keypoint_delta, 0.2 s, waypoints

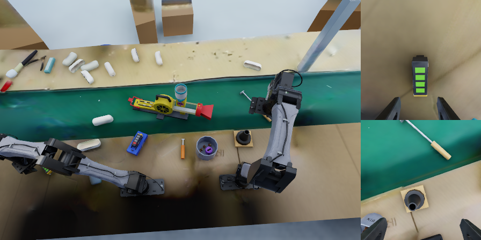R 341 749 449, 11 93 35, 96 0 -29, 92. L -664 913 271, -2 100 1, 63 1 78, 45. Camera 982, -2 88 48, 100 2 0

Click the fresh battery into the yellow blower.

R500499501495501501503502499 L487531505504499493509500501
